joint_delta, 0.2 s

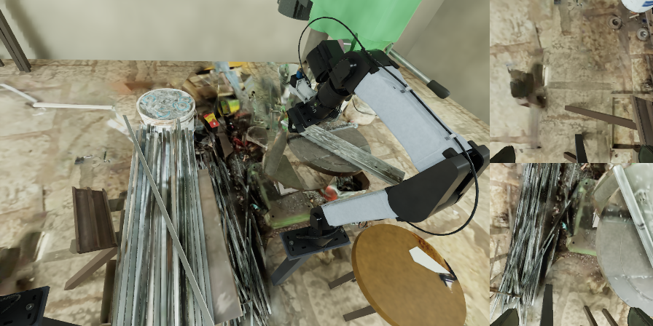R joints 9 68 79 -77 7 -7, 247 -382 180, 41 -5 -91, 21 -97 15, 77. L joints 14 78 98 -84 6 11, 277 449 233, 45 0 -89, 1 -100 1, 92. Camera -181 -31 569, 60 -28 -75, -27 -95 14

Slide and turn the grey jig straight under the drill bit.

R455463437519496384499
